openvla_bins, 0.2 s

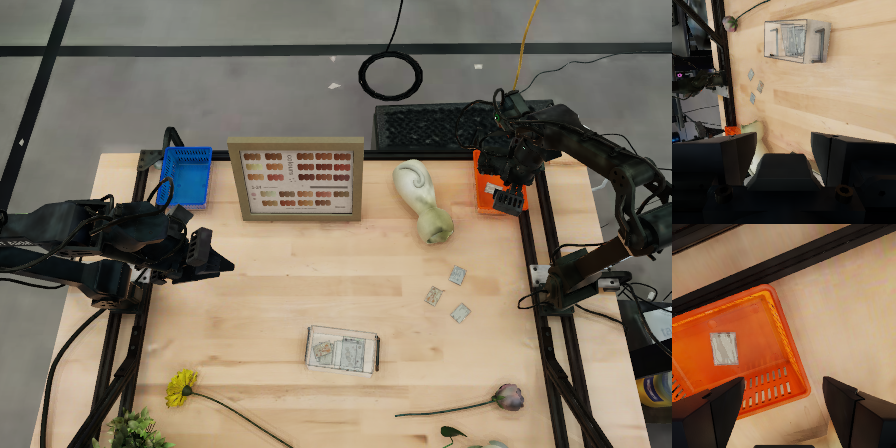R 369 -65 1060, -3 46 89, -37 82 -44, 55. L -199 79 835, 76 30 58, -65 28 71, 45. Camera 1047, -1 -40 -91

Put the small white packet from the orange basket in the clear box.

130 121 134 129 130 127 177 128 128 128 128 128 128 145
